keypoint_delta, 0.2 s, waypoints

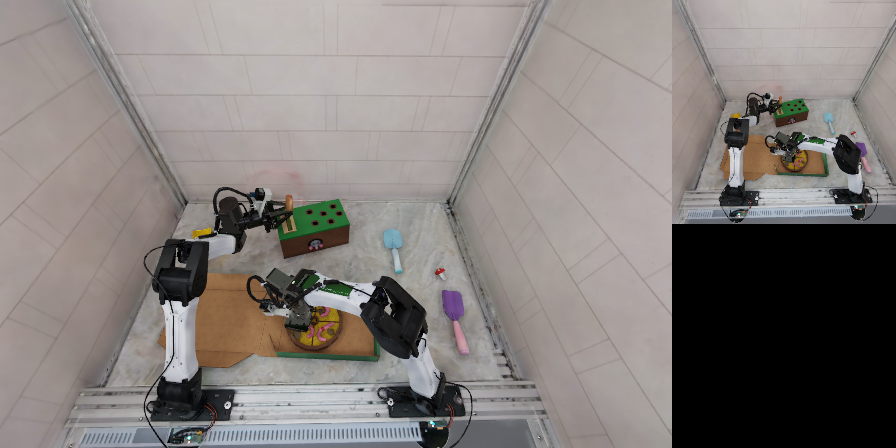R -104 854 328, -12 99 2, -17 0 -99, 11. L -159 710 659, 94 -3 34, -34 1 94, 37. Camera 893, 1 77 64, 100 -1 0

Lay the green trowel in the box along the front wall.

R500501499503499522495499478 L500500500513500465487500535
